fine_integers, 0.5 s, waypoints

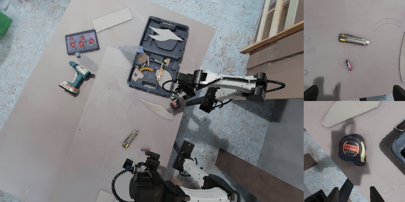R 207 -125 119, -3 36 -93, 81 -54 -24, 41. L 280 278 316, 47 0 -88, -1 -100 0, 94. Camera 337 56 938, 4 -8 -100, -90 -45 0
20728,-12521,11929,-24879,-12671,-1998,4058,27959,27804,31620,-30472,109,-7615,9400

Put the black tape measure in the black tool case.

20676,-11050,11945,-25083,-11717,-2686,3944,27955,27789,31644,-30474,115,-7628,9400
